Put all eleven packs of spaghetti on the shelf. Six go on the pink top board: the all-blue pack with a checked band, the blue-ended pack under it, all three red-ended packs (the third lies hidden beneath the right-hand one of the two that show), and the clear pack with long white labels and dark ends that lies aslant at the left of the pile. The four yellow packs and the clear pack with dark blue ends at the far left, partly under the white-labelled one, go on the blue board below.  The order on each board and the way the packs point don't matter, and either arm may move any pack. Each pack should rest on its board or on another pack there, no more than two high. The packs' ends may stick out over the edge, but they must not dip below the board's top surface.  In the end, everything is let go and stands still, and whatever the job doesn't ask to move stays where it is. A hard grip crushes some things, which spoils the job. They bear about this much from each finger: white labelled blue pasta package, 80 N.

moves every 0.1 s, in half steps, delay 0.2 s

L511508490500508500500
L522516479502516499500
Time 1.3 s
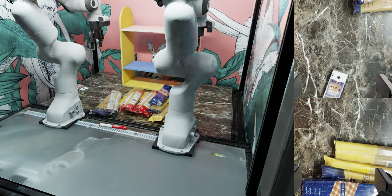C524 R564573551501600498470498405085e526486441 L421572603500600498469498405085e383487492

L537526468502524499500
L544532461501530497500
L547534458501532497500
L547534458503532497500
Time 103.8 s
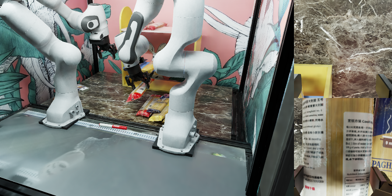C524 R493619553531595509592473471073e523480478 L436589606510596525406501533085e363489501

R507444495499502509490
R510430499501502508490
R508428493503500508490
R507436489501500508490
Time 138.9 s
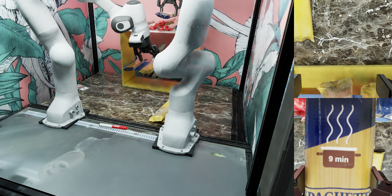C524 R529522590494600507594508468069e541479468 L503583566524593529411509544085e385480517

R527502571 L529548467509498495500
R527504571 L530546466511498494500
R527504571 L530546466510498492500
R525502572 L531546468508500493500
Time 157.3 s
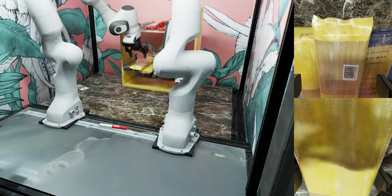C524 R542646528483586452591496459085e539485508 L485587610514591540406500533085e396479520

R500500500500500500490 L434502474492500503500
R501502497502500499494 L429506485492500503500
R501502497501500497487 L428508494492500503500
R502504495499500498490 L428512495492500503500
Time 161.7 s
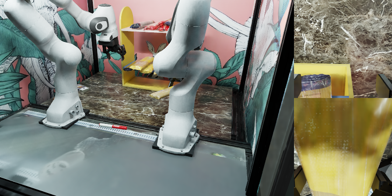C524 R536613535463589472556497417073e544479464 L451589601509596527406500533085e372485502

R485466518504538499490
R485468518504538499490
R485468518503538497490
R485468518503538497490
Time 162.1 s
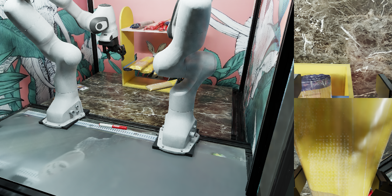C524 R533606539458590484530498405073e543482452 L451589601509596527406500533085e372485502

R485468518501538497490
R486468520502538499490
R486468520503538497490
R486468520503540497490
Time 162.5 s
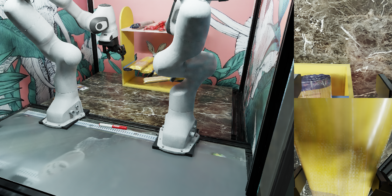C524 R530600543458590497502498400073e539486440 L451589601509596527406500533085e372485502

R485468518503538497490
R486468520501538497490e461526461
R488466521501538497490e458526466
R488466519501538497490
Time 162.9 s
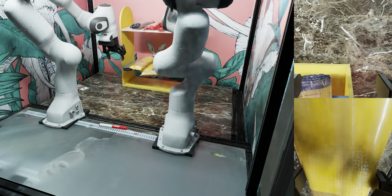C524 R527593546461591510474499404073e535491430 L451589601509596527406500533085e372485502

R486466520501538497490
R483468519501538496490
R484470520501536496490
R486472522501536497490
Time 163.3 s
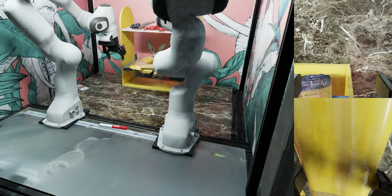C524 R524586550467592520448500415073e528497424 L451589601509596527406500533085e372485502

R485476524501536497490
R481480526501538497490
R477484525499538498490e454512501
R477486525501538497490e451512505
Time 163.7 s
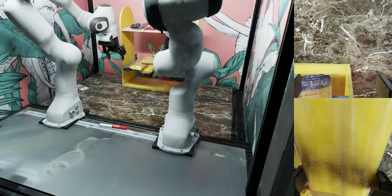C524 R521582554476593527426501432073e522501420 L451589601509596527406500533085e372485502

R478490527499538496490
R474492528499538498490
R470498530499538498490
R473502533501538497490
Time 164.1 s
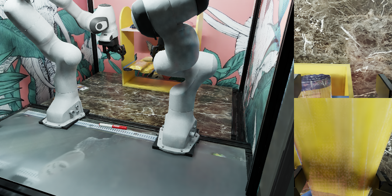C524 R516580558487594531410502456073e514503421 L451589601509596527406500533085e372485502

R471504533499538498490
R469502532500536500490
R469504532497536499490e446502534
R471504531499538498490e444506534
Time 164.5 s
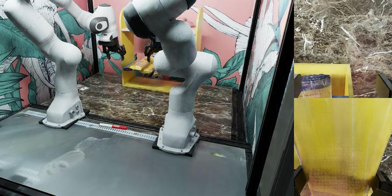C524 R511581563497595532401503483073e507503425 L451589601509596527406500533085e372485502

R470504534499538498490
R468502537500536500490
R473508543500536500490
R480512552504538499490
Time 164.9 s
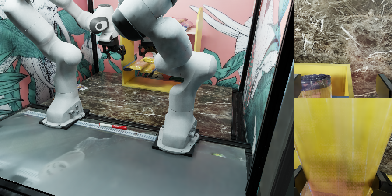C524 R505583568508595530401504512073e497504432 L451589601509596527406500533085e372485502

R493516566511526496490
R504518571517514494490
R516520571520506495490e464504553
R520520569520500495490e467504556
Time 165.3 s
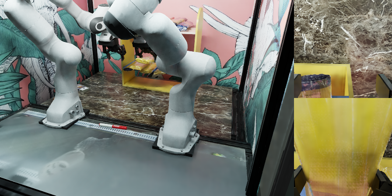C524 R502586578517593532406505534073e488504442 L451589601509596527406500533085e372485502

R521516571518498496490
R521516571516498497490
R521514573512498498490
R521510573510498499490
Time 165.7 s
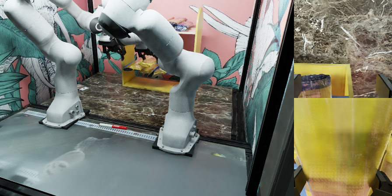C524 R507590591521588542407505536073e482505453 L451589601509596527406500533085e372485502

R521510573506498500490
R520506574506498500490
R521506573
R521506573
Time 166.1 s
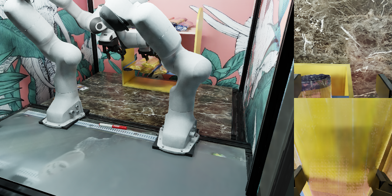C524 R512594605523586546407505536073e481502469 L451589601509596527406500533085e372485502

R519506567504500501490
R517504560
R510502541
R505502532
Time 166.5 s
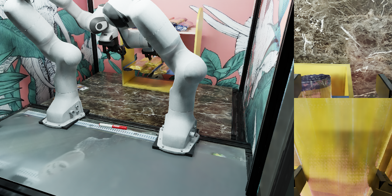C524 R517596618523585547407505536073e481501484 L451589601509596527406500533085e372485502

R505502528
R508502529
R506498523
R502496518
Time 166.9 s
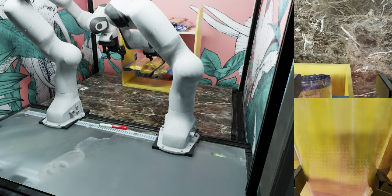C524 R518599623524585547407506536073e482502490 L451589601509596527406500533085e372485502

R502496516
R503498520
R504496522
R505496520
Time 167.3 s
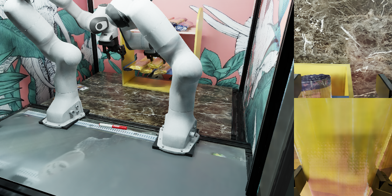C524 R519600625523585547407506536073e482503494 L451589601509596527406500533085e372485502

R502492512504498501514
R501490508504498501512
R498488507504500501512
R499490504503500501506
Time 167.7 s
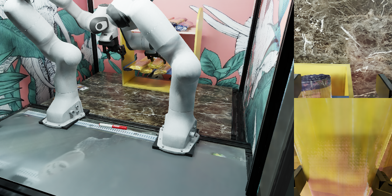C524 R520601627523585548407506536076e483503496 L451589601509596527406500533085e372485502

R499494503
R498496501
hold
hold
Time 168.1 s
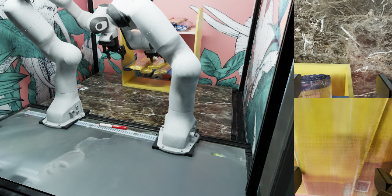C524 R520600628523584549407505536085e483503496 L451589601509596527406500533085e372485502

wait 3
R496496489
R491492475
R485486457
R481482447
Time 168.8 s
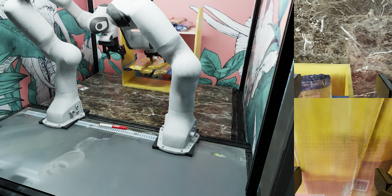C524 R519599627523584549407505536085e483503494 L451589601509596527406500533085e372485502

R481472445496500501500
R484464448
R487462451494502502500
R487466450494502502500
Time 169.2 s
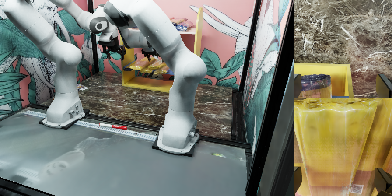C524 R515595617522585548406504535085e482500482 L451589601509596527406500533085e372485502

R483474446
R483474445496500499500
R482480443494502500500
R485480450
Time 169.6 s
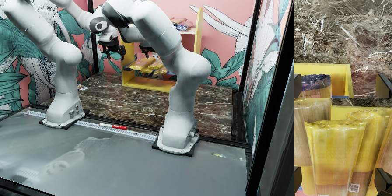C524 R511588606520587545406503535085e482500469 L451589601509596527406500533085e372485502

R493486468498500501500
R496492472497500499500
R496490476
R491488475497502499500
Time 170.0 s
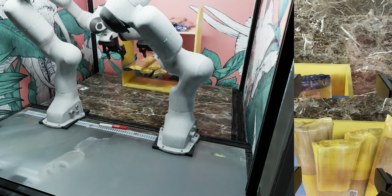C524 R508585597519588543406503535085e483502457 L451589601509596527406500533085e372485502

R494492477
R498494484
R502494493
R499496492498500501500
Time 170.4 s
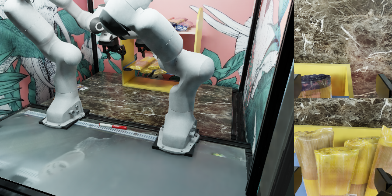C524 R506584593519589542406503535085e483504452 L451589601509596527406500533085e372485502

R498496488
R497494486e493514481
R497494486e491518480
R499496492
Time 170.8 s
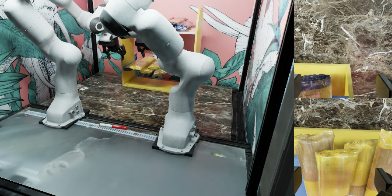C524 R506583591518590541406503535085e483504450 L451589601509596527406500533085e372485502

R501498496
hold
hold
hold
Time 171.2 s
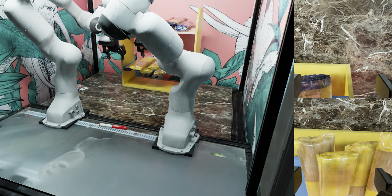C524 R505582590518589541406503535085e482506448 L451589601509596527406500533085e372485502

hold
hold
hold
hold
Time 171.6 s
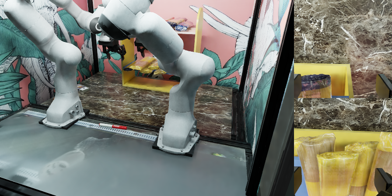C524 R505582589518589541406503535085e483506448 L451589601509596527406500533085e372485502

hold
hold
hold
hold
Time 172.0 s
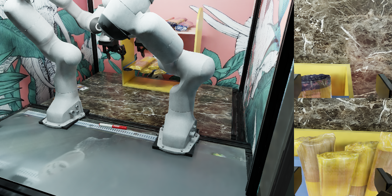C524 R505582589518589541406503535085e483506448 L451589601509596527406500533085e372485502

hold
hold
hold
hold
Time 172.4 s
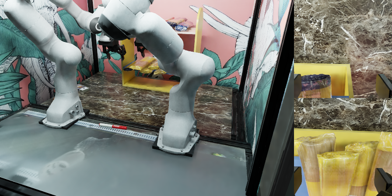C524 R505582589518589541406503535085e482506448 L451589601509596527406500533085e372485502

done
